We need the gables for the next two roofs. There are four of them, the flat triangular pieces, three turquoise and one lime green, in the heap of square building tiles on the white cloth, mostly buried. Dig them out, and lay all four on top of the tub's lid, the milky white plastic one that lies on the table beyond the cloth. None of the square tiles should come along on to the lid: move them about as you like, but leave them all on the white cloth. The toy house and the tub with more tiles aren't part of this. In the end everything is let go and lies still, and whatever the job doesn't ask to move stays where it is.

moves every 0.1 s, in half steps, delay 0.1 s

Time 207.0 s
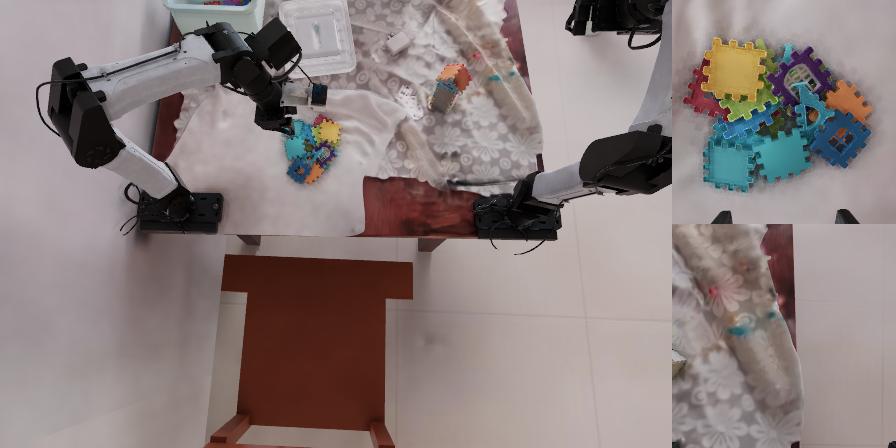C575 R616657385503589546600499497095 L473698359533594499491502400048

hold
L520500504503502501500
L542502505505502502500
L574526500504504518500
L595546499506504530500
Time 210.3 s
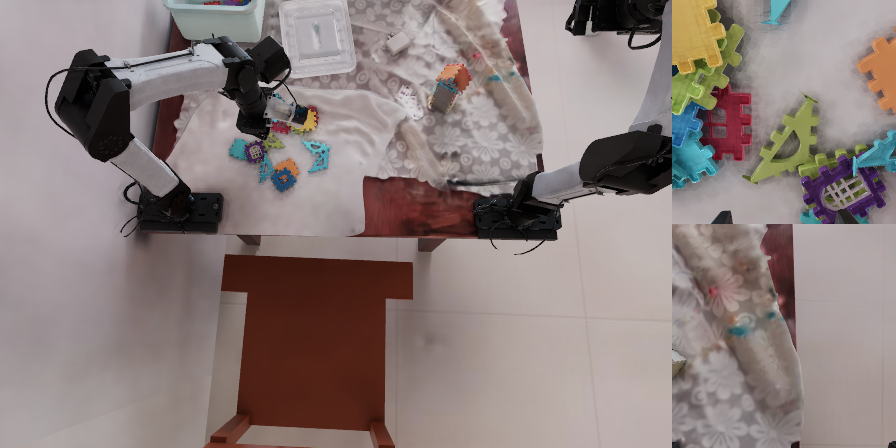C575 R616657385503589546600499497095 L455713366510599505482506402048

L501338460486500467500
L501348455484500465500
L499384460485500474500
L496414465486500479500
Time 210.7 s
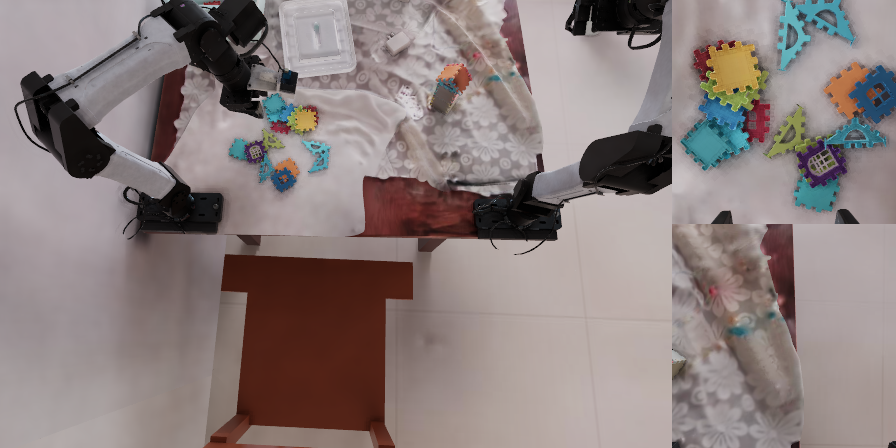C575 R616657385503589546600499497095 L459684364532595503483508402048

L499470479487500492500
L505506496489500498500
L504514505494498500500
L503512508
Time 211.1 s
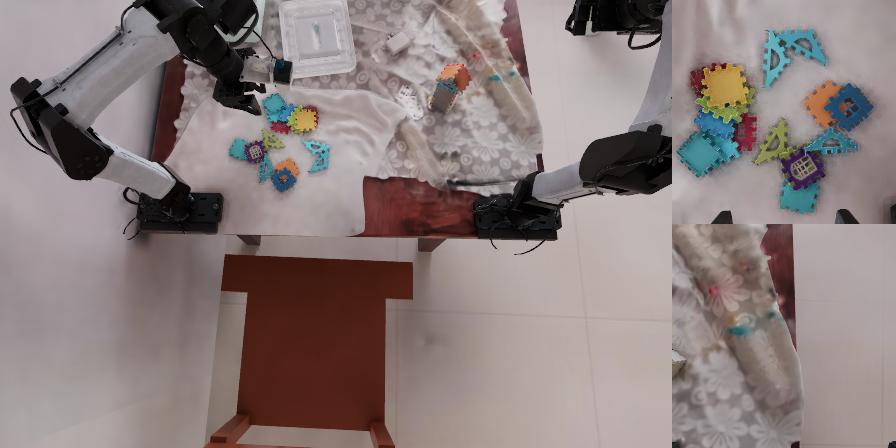C575 R616657385503589546600499497095 L460681361534594497482503402048

L499506504
L497504503
L497504503
L497504503
L497504503
L497504503
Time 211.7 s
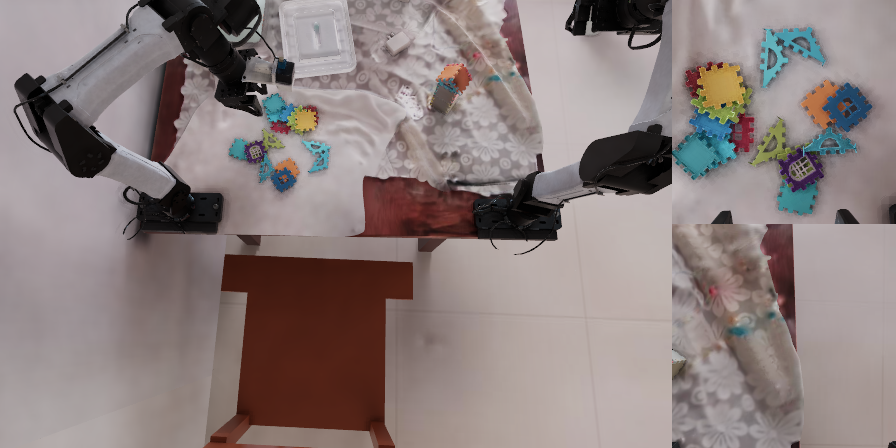C575 R616657385503589546600499497095 L460682361533594496482502402048

L497502503
hold
hold
hold
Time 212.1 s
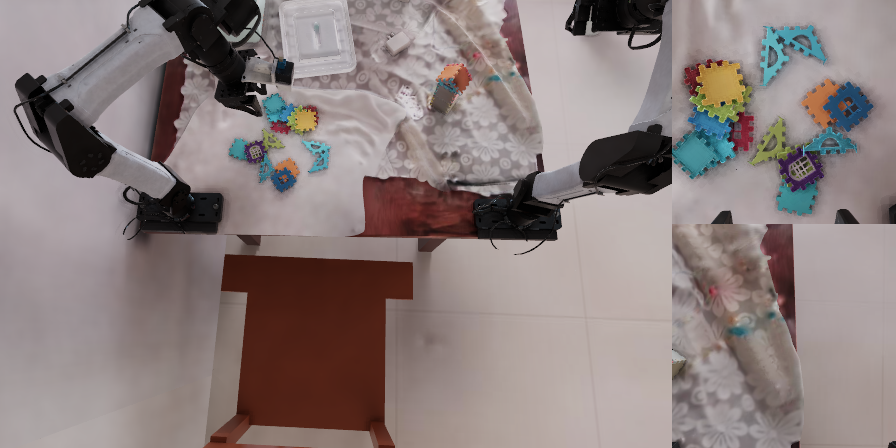C575 R616657385503589546600499497095 L459682362534594496483502401048

hold
L511510501501500504506
L519520500503502508506
L547554501504506518500
L566586502506506530500
L591608511511506537500
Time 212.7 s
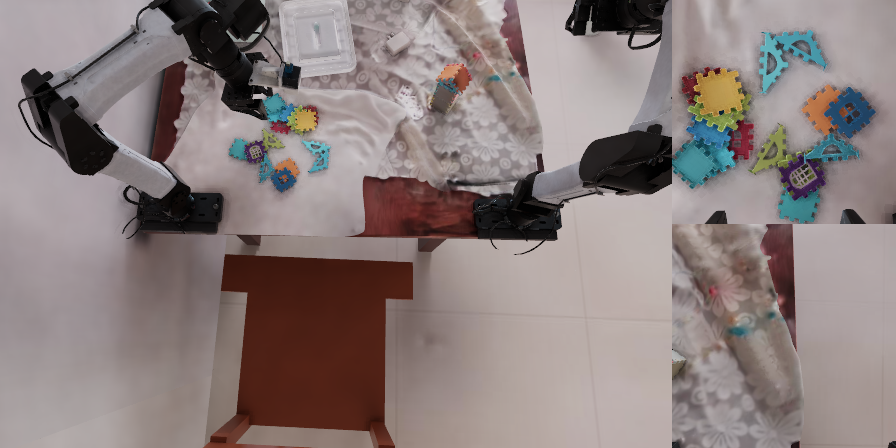C575 R616657385503589546600499497095 L465688360528596494479501402053

L602610520518504538500
L601612524521502535500
L600608527521502531500
L562604521518498521500
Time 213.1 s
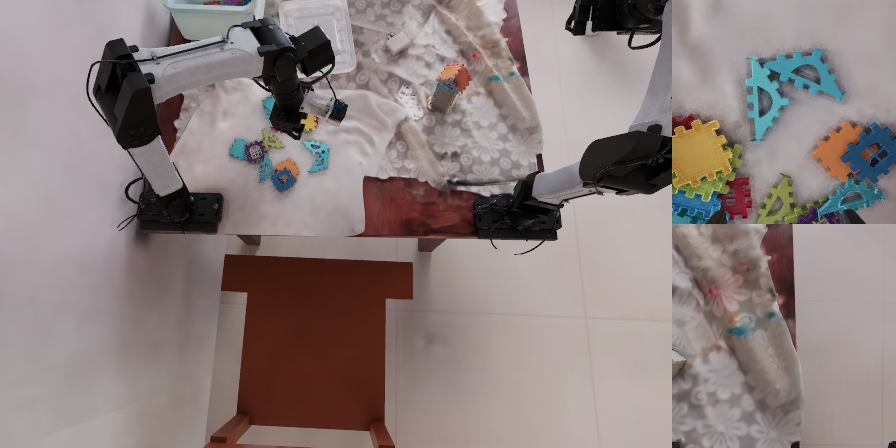C575 R616657385503589546600499497095 L479706359509599495473498404053

L528602514513498514500
L506574511511496507500
L503558508510498505500
L506536511510498503500
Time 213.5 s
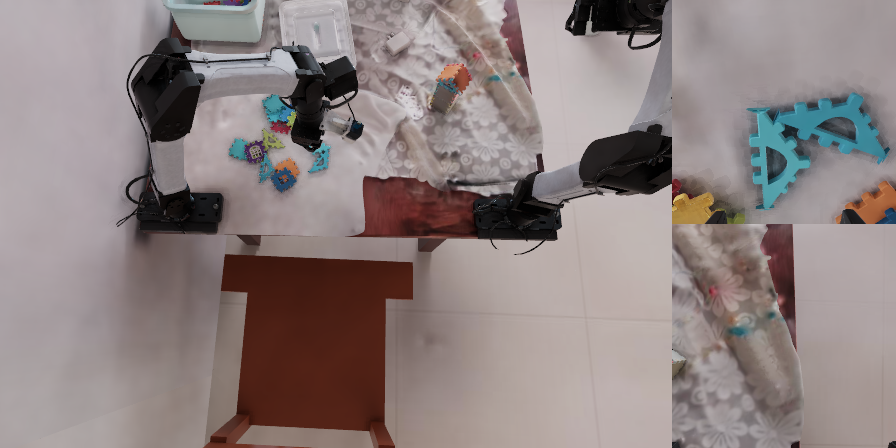C575 R616657385503589546600499497095 L484721360502600499472499404053

L503524509508498504500
L500516506506498504500
L497514503505500507500
L494514502503500508500
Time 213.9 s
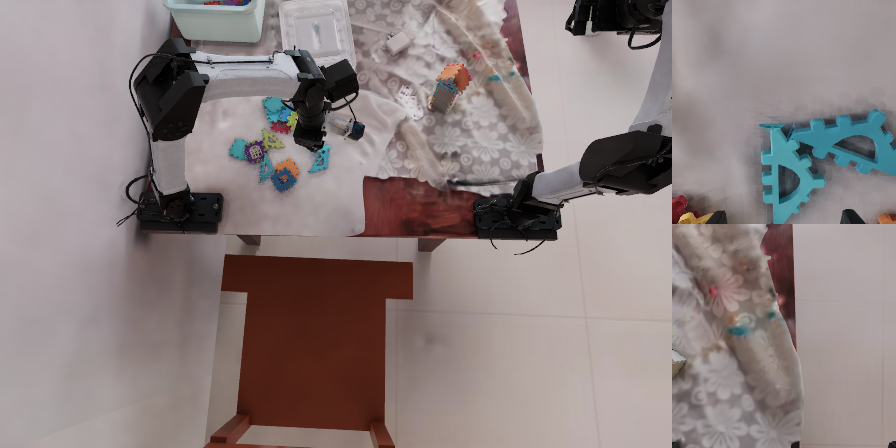C575 R616657385503589546600499497095 L485723361504600501473502404053

L492514501503500508500
L494514500503500508500
L494514500503500508500
L494514500503500508500
L492514501503500508500
L492512501503500508500
L492512501503500509500
L493512498503500509500
L490524497503500509500
L486534496503498508500
L483544493503498508500
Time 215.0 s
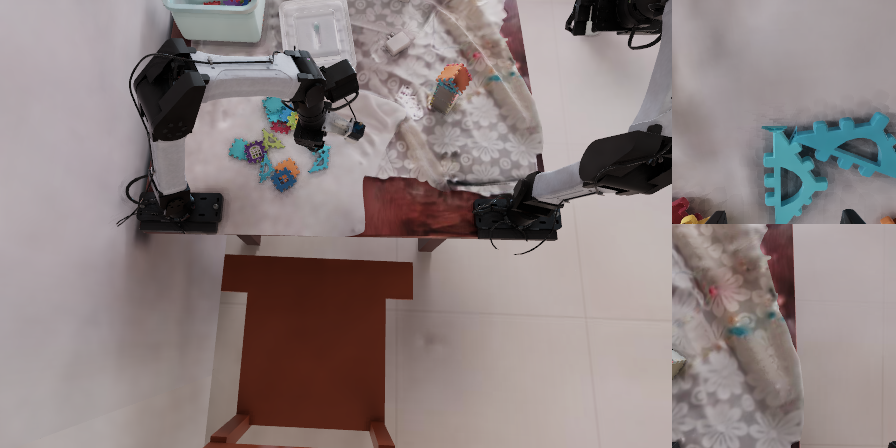C575 R616657385503589546600499497095 L485724361504600501474502404053

L485546493503498508500
L492538496504498505500
L500532500504500505500
L500530500504500505500
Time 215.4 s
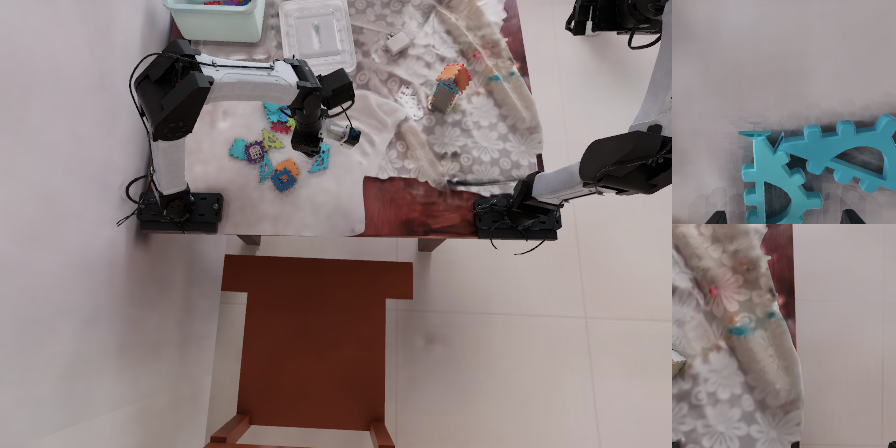C575 R616657385503589546600499497095 L483729360503600500474501403053

L500532500505500507500
L496532499505500507500
L495532498503500508500
L495532498503500508500
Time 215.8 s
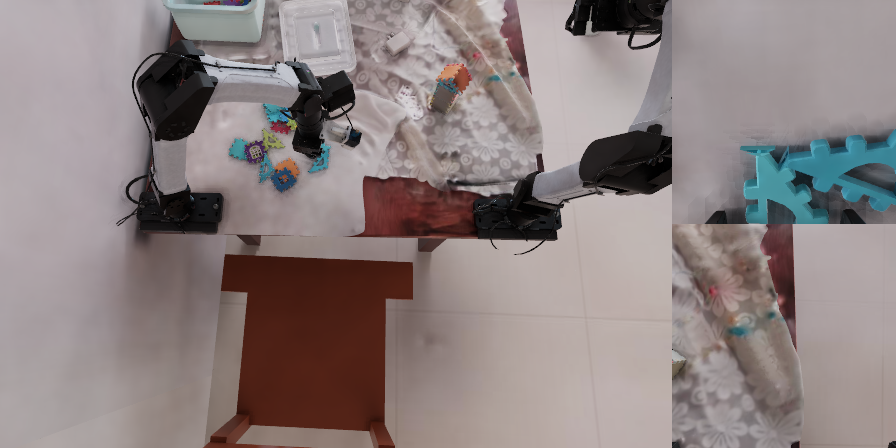C575 R616657385503589546600499497095 L483730360504600501475502403053

L492532496501500508500
L492532496501502508495
L492532496501502508495
L492532494501502508494
L491530493499502509494
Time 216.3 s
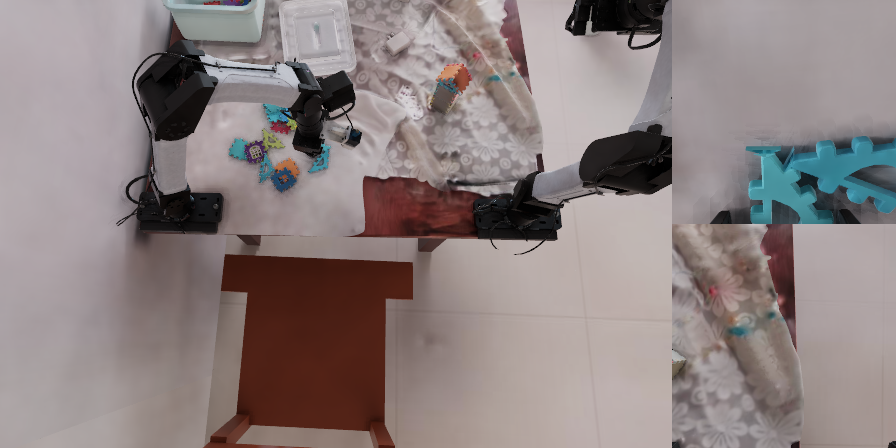C575 R616657385503589546600499497095 L483730361504600502475503403048

L490530491499502509494
L490530489497502510494
L492530488496502508494
L492530488496502508494
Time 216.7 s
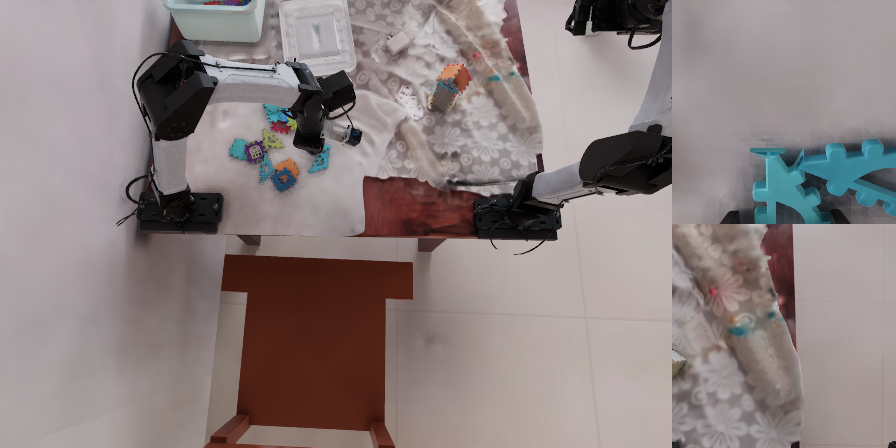C575 R616657385503589546600499497095 L484730362504600504475505403039

L489530487497502510494
L489530487497502510494
L489530487497502510494
L487530488497502510494
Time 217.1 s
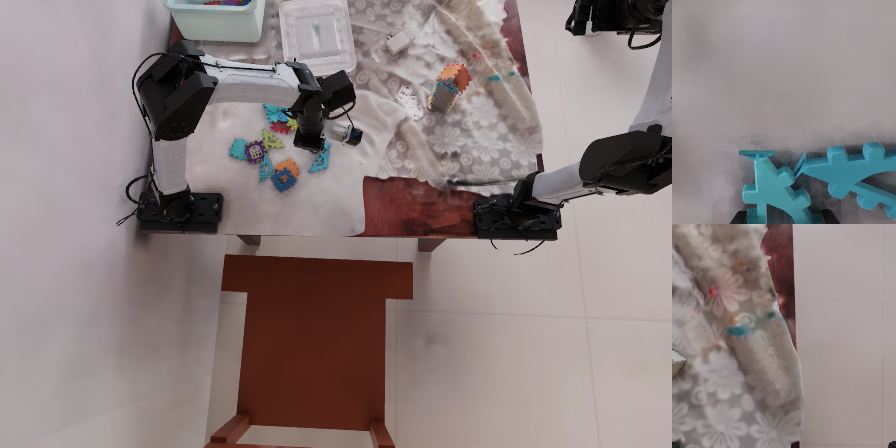C575 R616657385503589546600499497095 L484730362505600504475505403032

L487530488497502510494
L487530488495502510495
L487530488495502510495
L490492489496502508507
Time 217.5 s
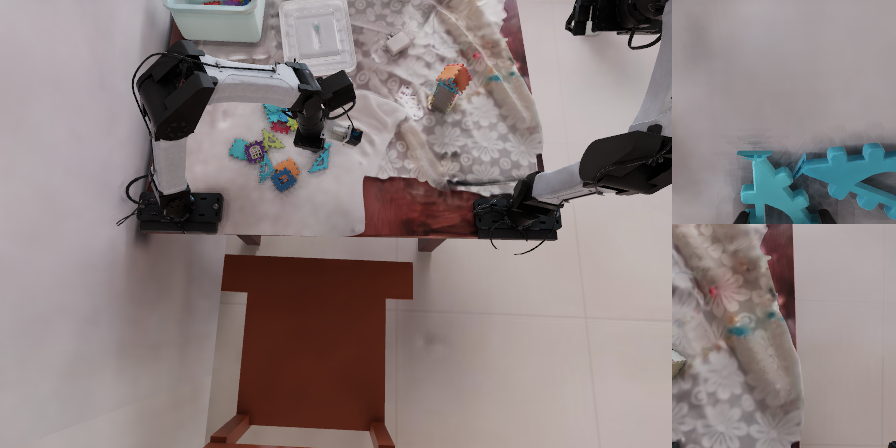C575 R616657385503589546600499497095 L484730362505600504475505403031

L492452488498502507500
L491408486498502507500
L495368491
L497368492
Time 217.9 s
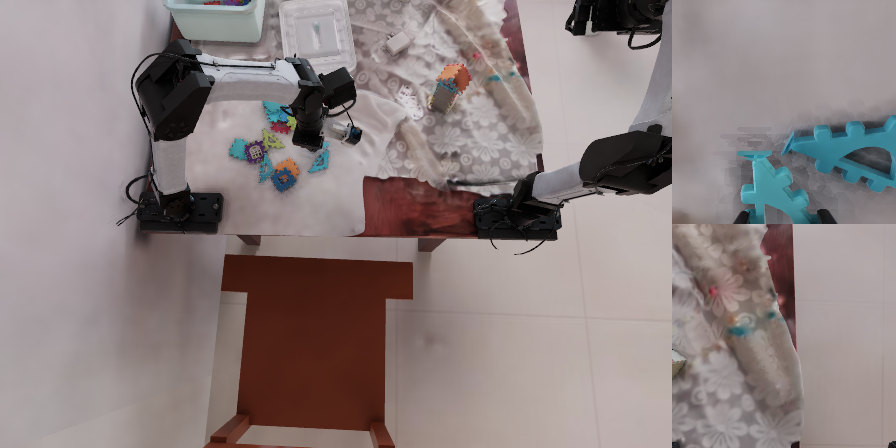C575 R616657385503589546600499497095 L484722361503600503475503403031

L489390487
L481460483498502511500
L482514485494502515500
L487524488496502512500
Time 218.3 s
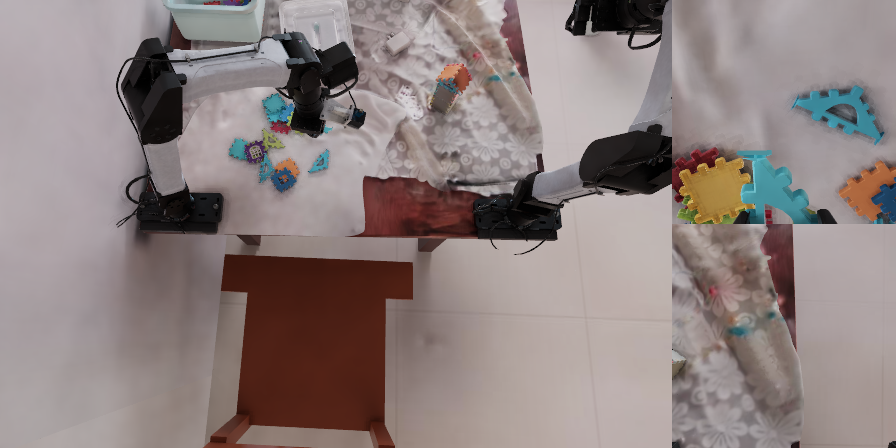C575 R616657385503589546600499497095 L485710361505600503475504403031

L490522491498500511500
L493518492499500509500
L495512493499500509500
L495512493501502508500
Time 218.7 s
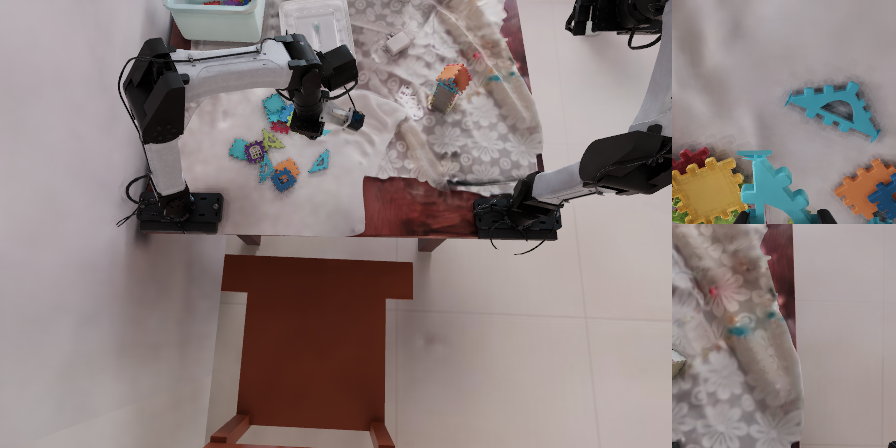C575 R616657385503589546600499497095 L484712361504600502475503403031

L495512493501502508500
L495512493500502506500
L495512493500500506500
L494512496500500506500
L496510495500500506500
L496510495500500506500
L496508495500500506500
L496508495500500506500
L496510495500500506500
L496508495500500506500
L496508495500500506500
L496510495500500506500
L496510495500500506500
L496510495500500506500
L503502514503492503500
L507496532506484500500
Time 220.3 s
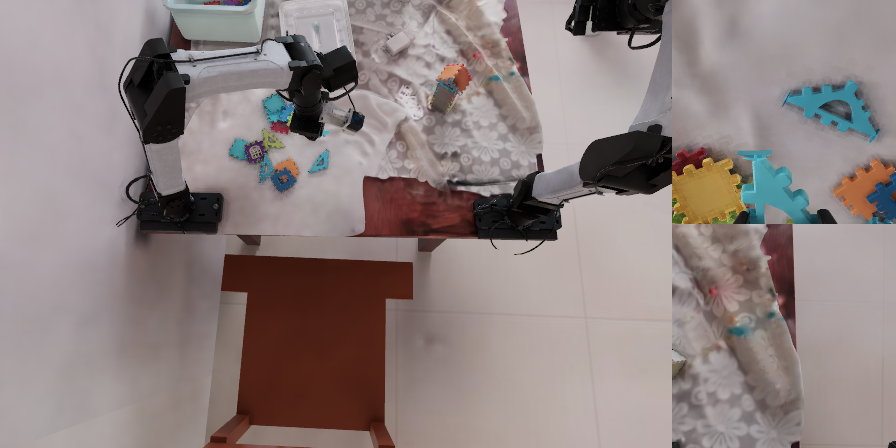C575 R616657385503589546600499497095 L484712361503600502475503403031

L504492573511460494500
L501488612516438490500
L495488646519418487500
L496488658518410485500
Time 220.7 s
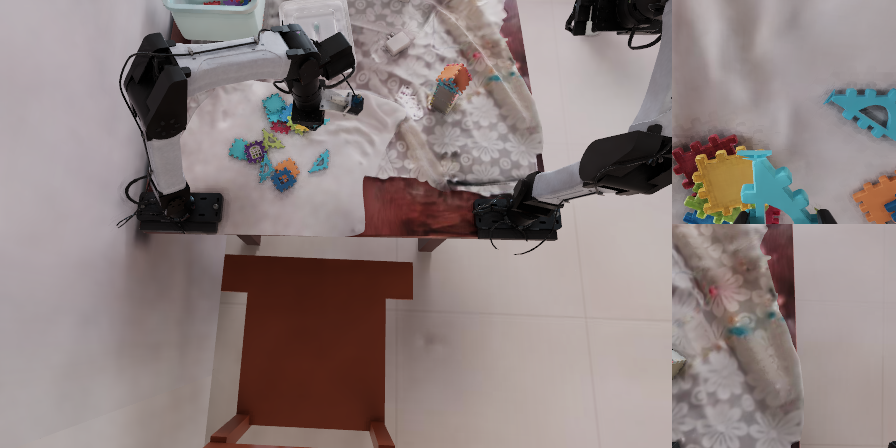C575 R616657385503589546600499497095 L483711370506600505494505400031

L498490659517408481500
L500488659517406477500
L498488659517404475500
L498486659514404474500
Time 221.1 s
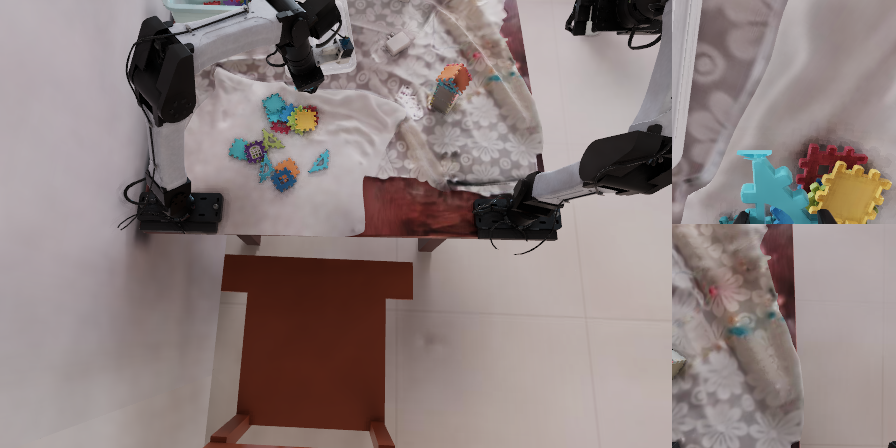C575 R616657385503589546600499497095 L480711396510598516546509412031

L499486661513404470500
L497486662512404466500
L494486659508404463500
L496486658508406461500
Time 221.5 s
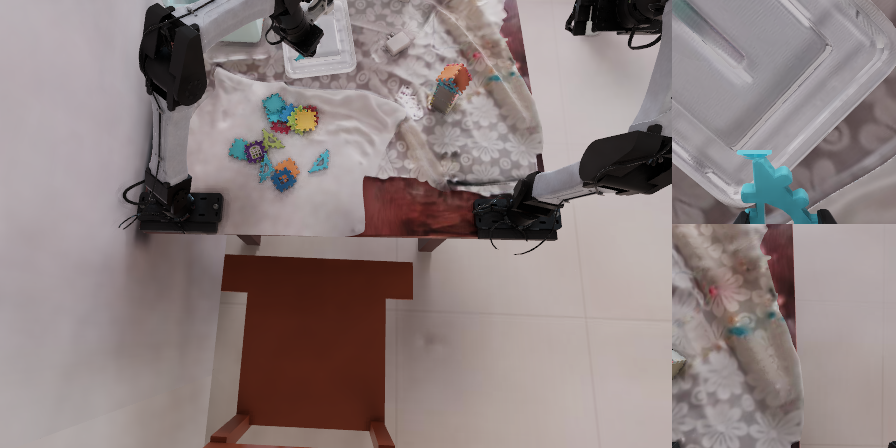C575 R616657385503589546600499497095 L478709420515595526583503444031

L493490651503406461500
L490498641497406461500
L494516629498422463500
L496534618501436466500
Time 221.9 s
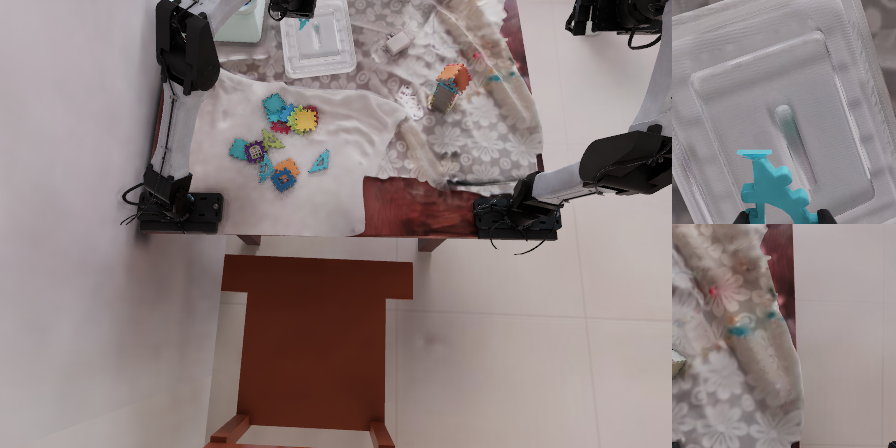C575 R616657385503589546600499497095 L477709444520591537598484486031

L496566573497458480500
L499582545497476491500
L502560525501488496500
L505538520507494495500
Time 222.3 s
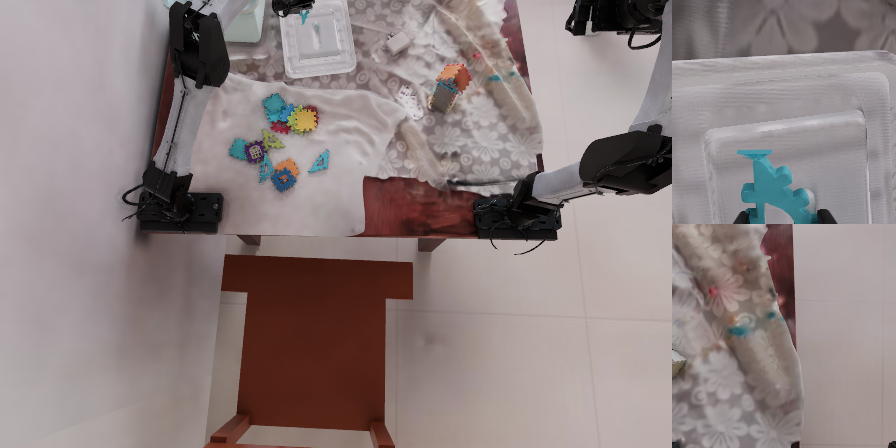C575 R616657385503589546600499497095 L476720451521591536597477502031

L503518520508496497514
L503502520510496499512
L504484524512496498507
L501486521510496499500
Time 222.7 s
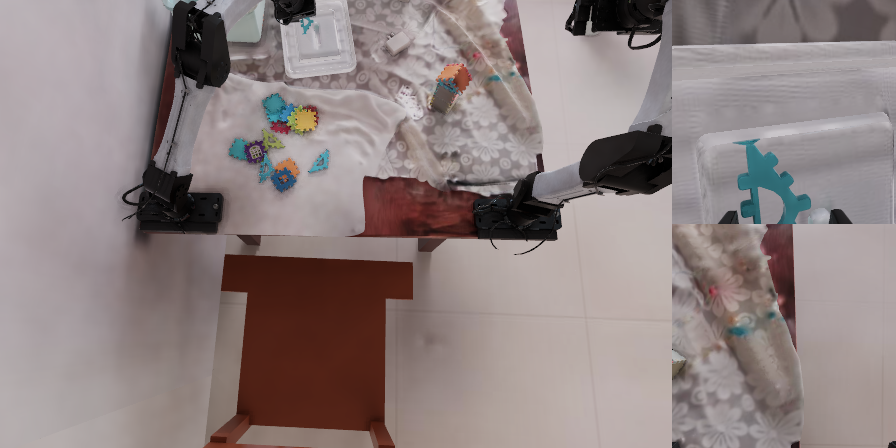C575 R616657385503589546600499497095 L477724451521591536597476503043

L500488517508496499500
L501488515508498499500
L498498513507498502500
L498510511505498502500
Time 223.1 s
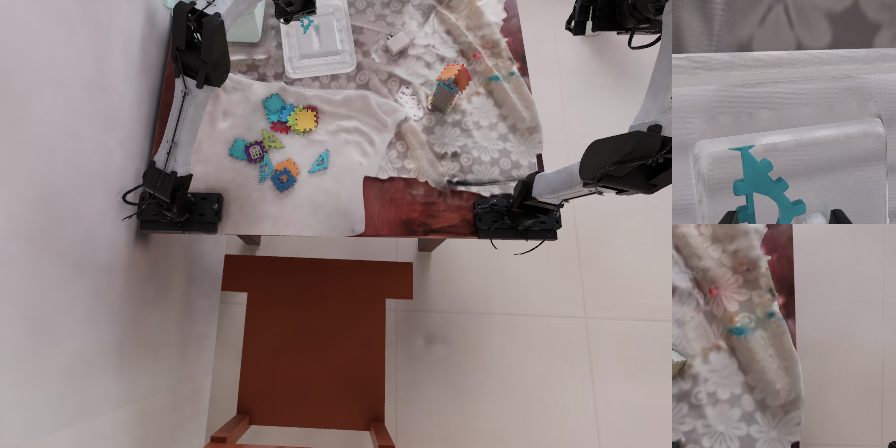C575 R616657385503589546600499497095 L477723452522590537597475503043

L498508511
L498506511
L498504511
L498504511
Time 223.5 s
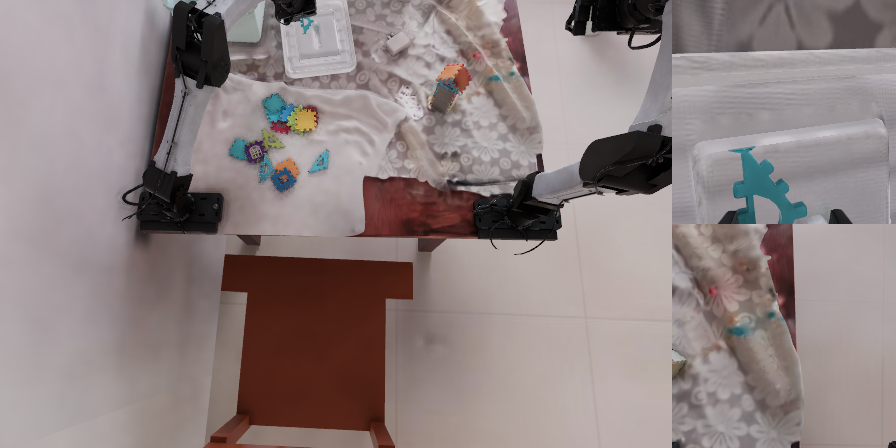C575 R616657385503589546600499497095 L477724452522590537597475503043

L498504511
L498504511
L498504511
L498504511
L497504510
L496506508
L496506506
L495508504
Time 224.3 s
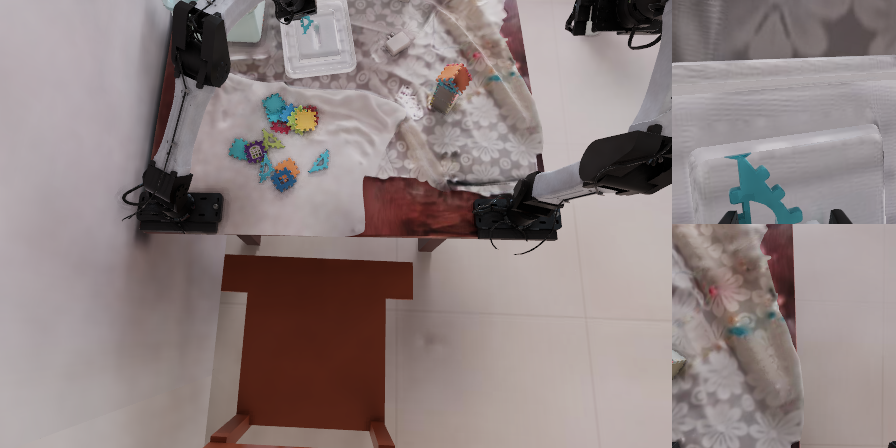C575 R616657385503589546600499497095 L477723453522590538597475503043

L495508504
L495508504
L494508502
L494508502
L494508502
L494508502
L494470500503496501500
L493430498504494499500
L494398489506492498511
L499364484509492497511
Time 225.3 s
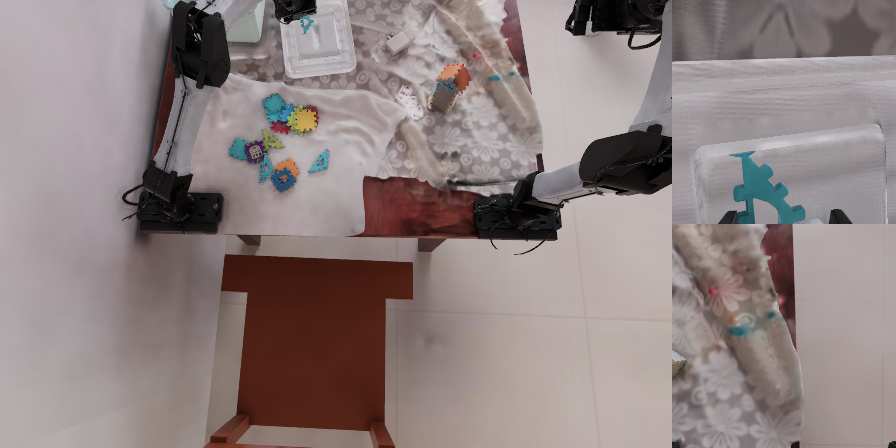C575 R616657385503589546600499497095 L477721453521590538597475504047

L504382444510502503506
L510402408507512508500
L518434363501524515500
L532454349500532517500
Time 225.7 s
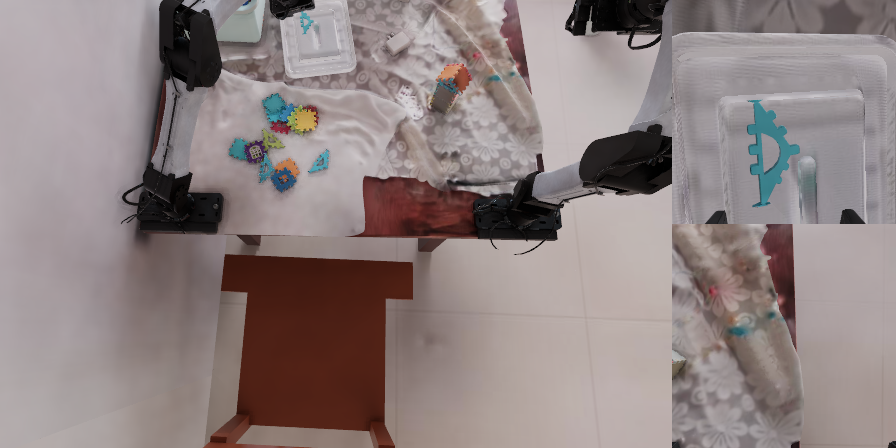C575 R616657385503589546600499497095 L476711440518592536598480503053

L524474337495536523500
L512480333490538527500
L506478335490538525500
L502476336490538525500
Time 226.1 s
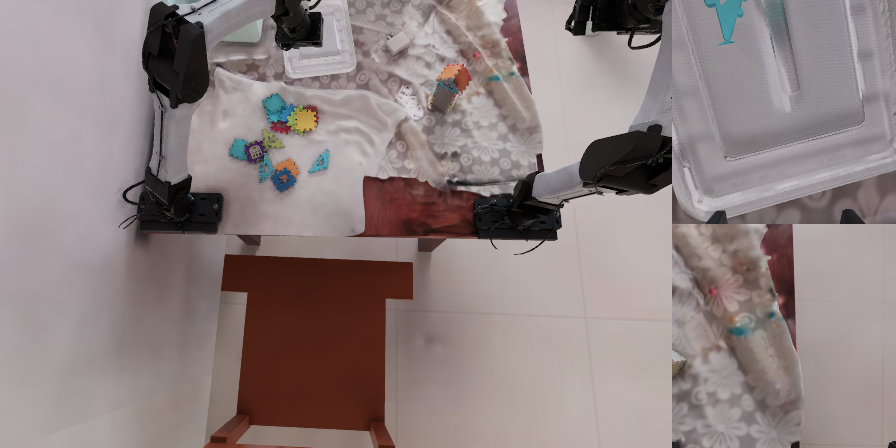C575 R616657385503589546600499497095 L480712416513595527599490487053

L502476334489540523500
L501478332488540521500
L501482332486540520500
L497484332484538520500
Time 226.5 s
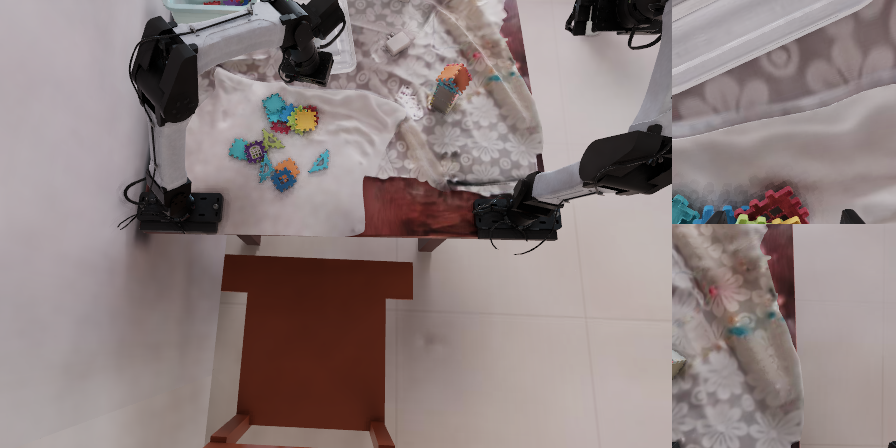C575 R616657385503589546600499497095 L484712387507598517593499464053

L497484334483538519500
L496486330481538519500
L494494341480534515500
L492502355480530515500
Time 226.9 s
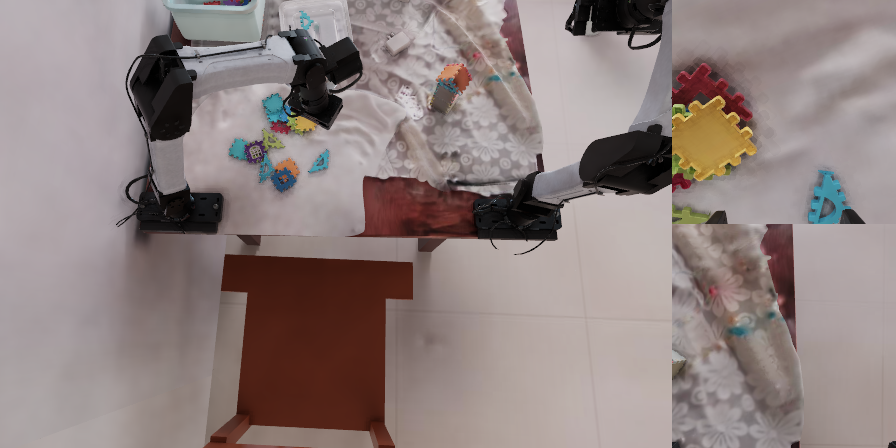C575 R616657385503589546600499497095 L487713361501600508582504443053

L493536405486516509500
L499564449491506505500
L499566479
L504556494
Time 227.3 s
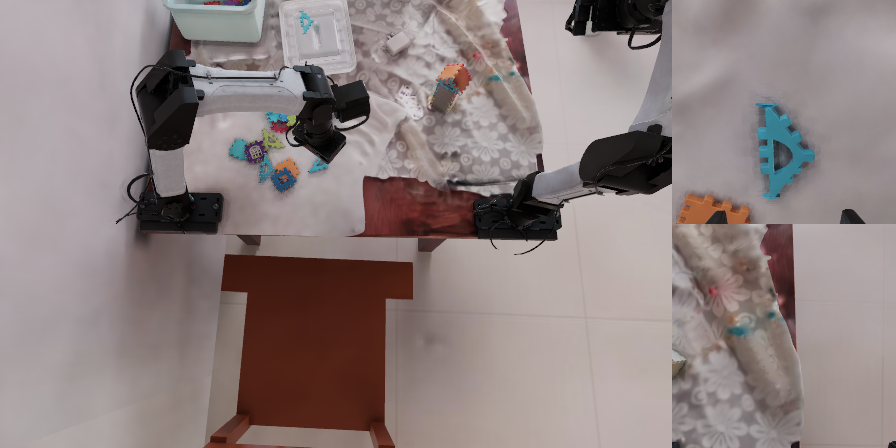C575 R616657385503589546600499497095 L487720349497600503577504436053

L504532494
L504512494
L502502493
L495500493
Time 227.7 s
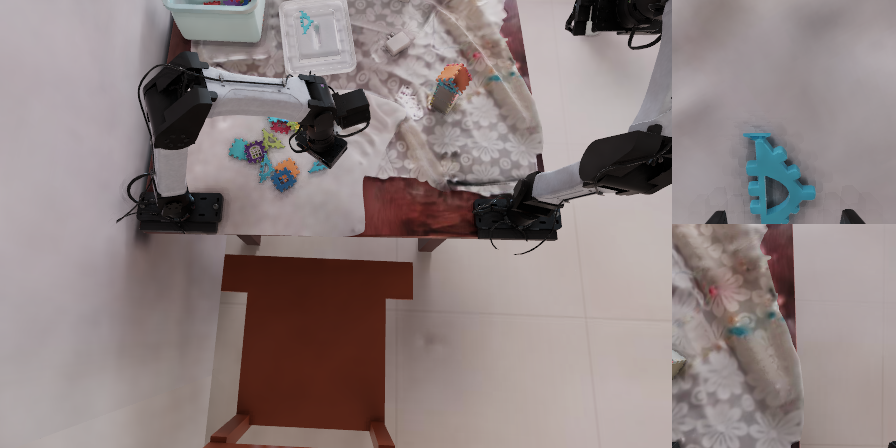C575 R616657385503589546600499497095 L488725350499600503577503437053

L493500492
L490500491
L490500491
L490500491
L490500491
L490500491
L490500491
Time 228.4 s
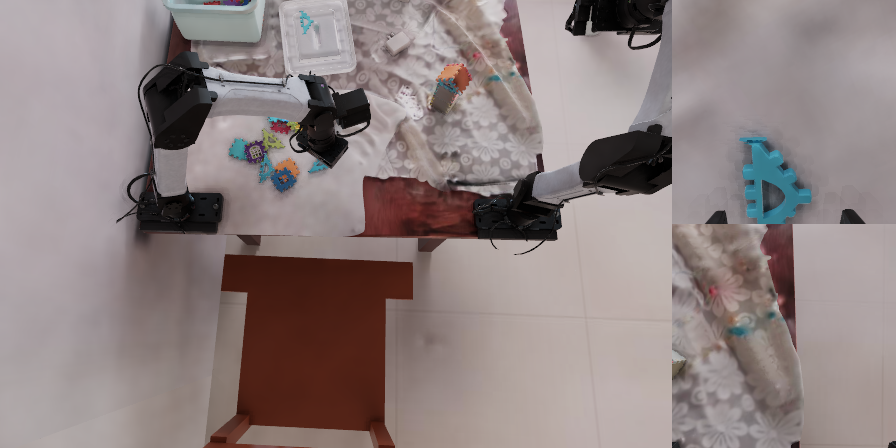C575 R616657385503589546600499497095 L488725350500600503578502437053

L489500493
L490500495
L492500496
L492500496
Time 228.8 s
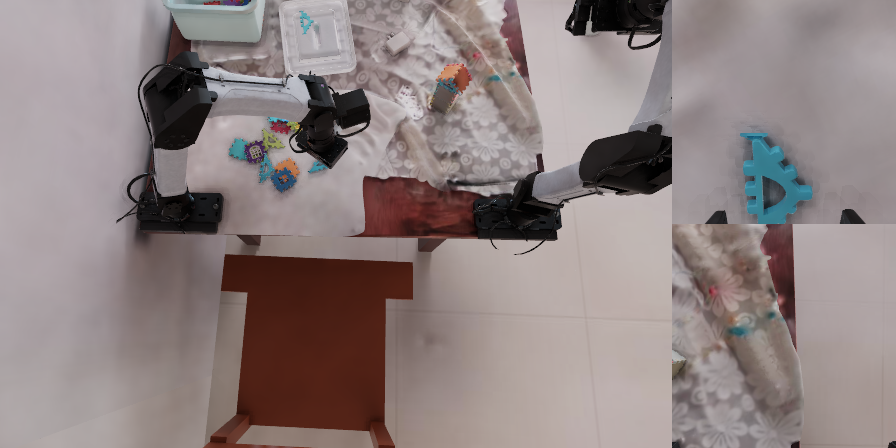C575 R616657385503589546600499497095 L488725349499600502578502437053

L492500496
L493500498
L493500498
L493500498
L494500496
L494500496
L495500498
L495500498
L495500498
L496500499
L496500499
L496500499
L497500497
L497500497
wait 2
L497510499
L496520499
L496528499
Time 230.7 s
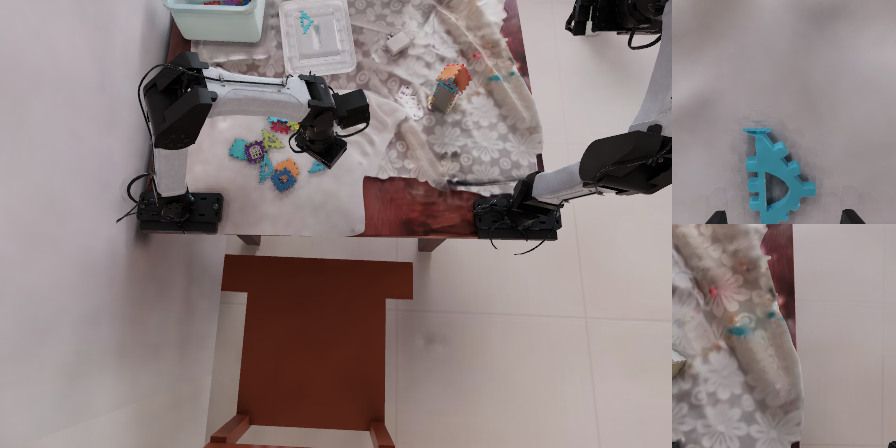C575 R616657385503589546600499497095 L487725349498600502578503437053

L498532501
L505530502
L510526503
L510524503
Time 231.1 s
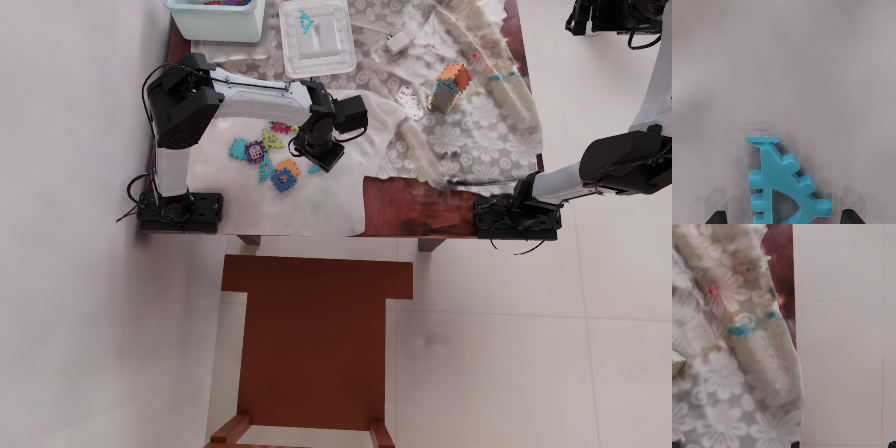C575 R616657385503589546600499497095 L486730348495600501578504437053

L510524503
L508522504
L505520502
L505522502501500496495
L505522502501500496495
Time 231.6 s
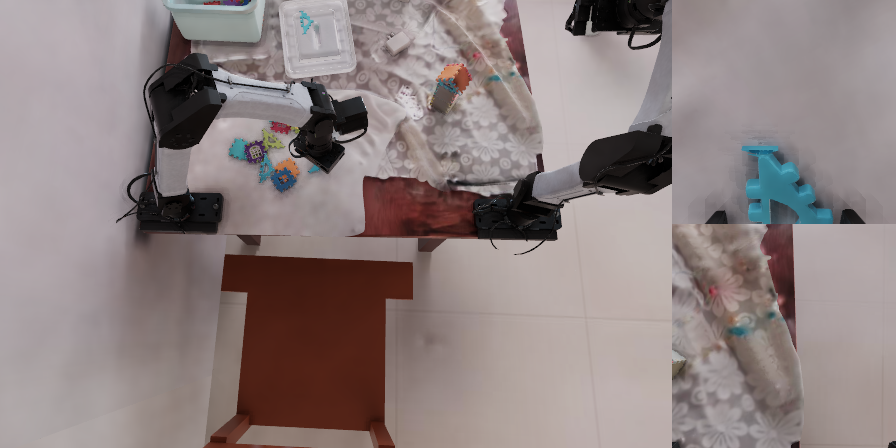C575 R616657385503589546600499497095 L486731348496600501578504437052

L504522501501500496494
L504522501501500497494
L504522501501500497494
L504522501501500497494
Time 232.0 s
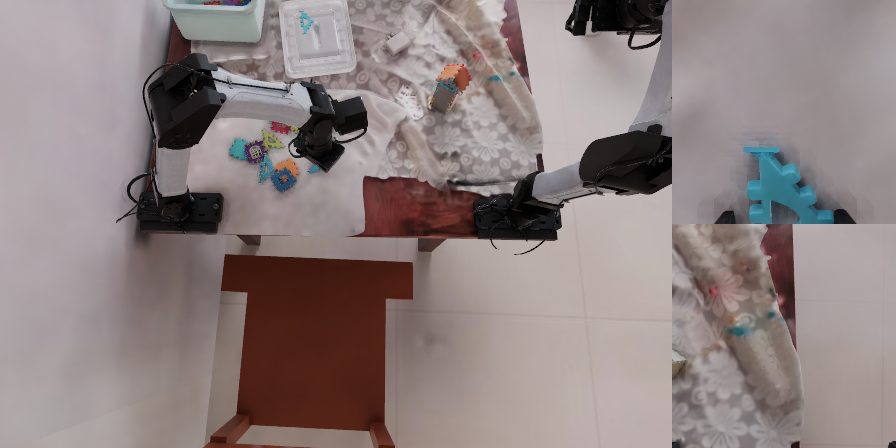C575 R616657385503589546600499497095 L486731349496600502578504437045

L504522501499500498494
L503520501499500498494
L503520501499500498494
L504522499499500498494
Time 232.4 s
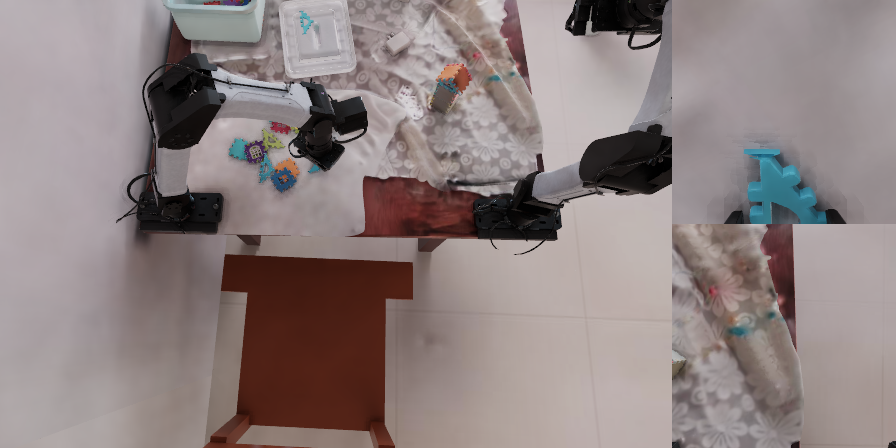C575 R616657385503589546600499497095 L486731349496600502578504438037

L504522499499500498494
L504520499499500498494
L504520499499500498494
L504520499499500498494
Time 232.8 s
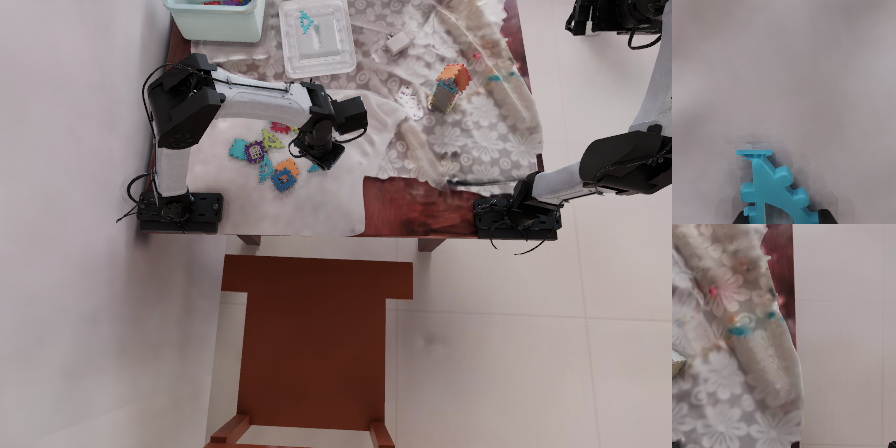C575 R616657385503589546600499497095 L486731349496600503578504438031

L504520499499500498495
L502522499499500498507
L504484499
L506446500500500494500
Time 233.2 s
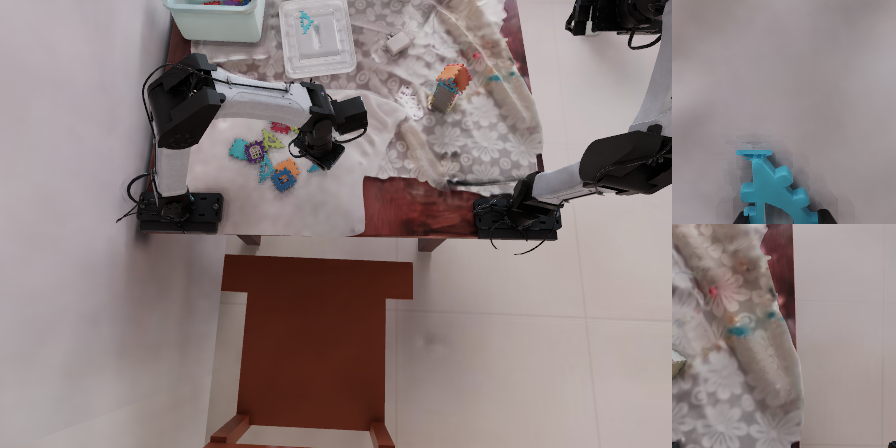C575 R616657385503589546600499497095 L486731349496600503578504438031

L509402501500500494500
L507364502501500491500
L507360502503500490500
L495382498502500493500
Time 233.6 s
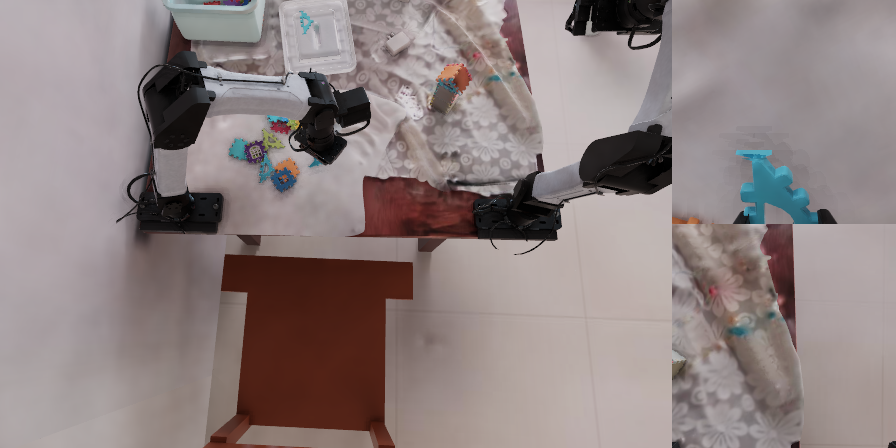C575 R616657385503589546600499497095 L488720349498600502578503438031

L490450495499500503500
L490502497498500507500
L496514499
L500512500
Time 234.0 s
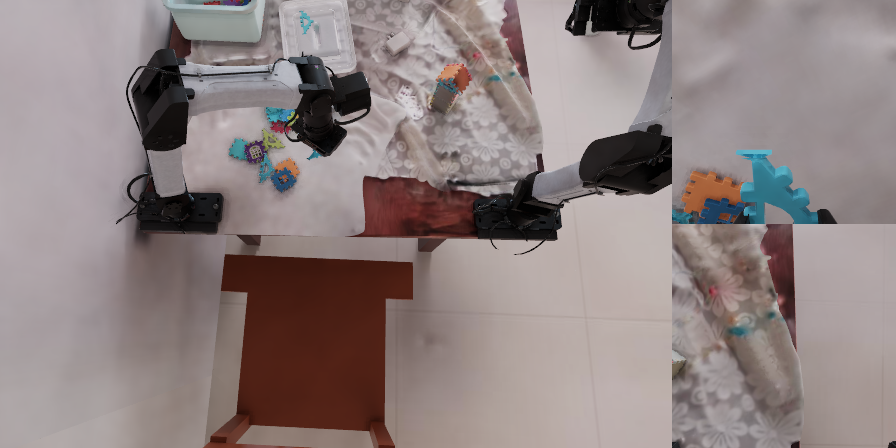C575 R616657385503589546600499497095 L487712349498600502578502438031

L501506502
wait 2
L509494520504496494500
L514488540507494491500
L517484585514484485500
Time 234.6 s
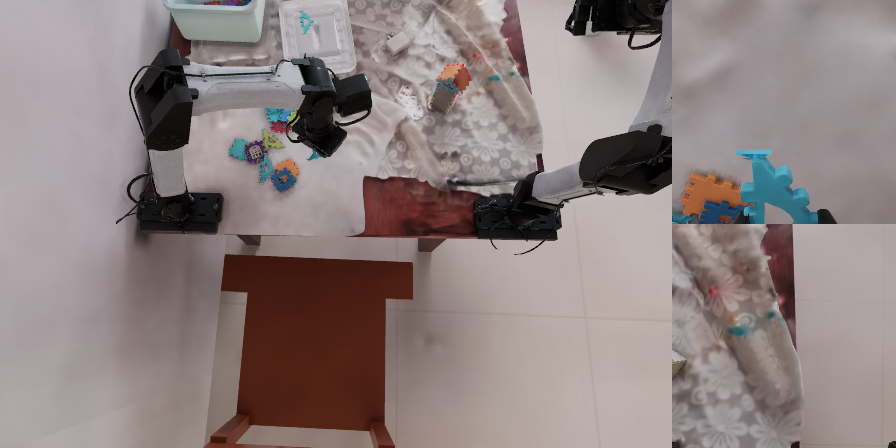C575 R616657385503589546600499497095 L487713349497600501578503438031

L518482631521476480500
L522480666528470476500
L522480681532468476500
L525478682531470474500
